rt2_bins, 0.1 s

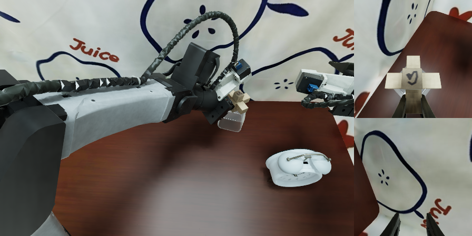R 382 -284 230, 91 13 -40, 42 -13 90, 37. L 380 -94 110, 37 -65 -66, -87 -50 1, 19. Camera 56 2 552, 52 7 -85, 8 -100 -4

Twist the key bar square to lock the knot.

0 128 128 128 128 128 128 155 128 128 127 128 128 128 255
